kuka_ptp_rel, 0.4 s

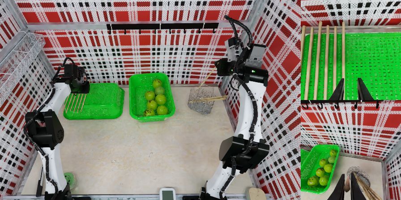R joints -17 104 123 -49 -30 -9, 490 -371 413, 86 26 -43, 23 -97 -12, 8. L joints 2 126 117 -42 2 2, 578 318 164, 61 -1 -79, -2 -100 0, 20. Camera -125 -70 903, 64 0 -77, -1 -100 -1

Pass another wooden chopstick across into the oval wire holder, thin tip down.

R: PTP_REL {A1 -0.64, A2 -0.20, A3 -0.67, A4 1.27, A5 -0.09, A6 -0.27}
R: GRIP(0.0)
L: PTP_REL {A1 0.44, A2 0.70, A3 -0.33, A4 1.20, A5 0.01, A6 0.38}
L: GRIP(20.1)
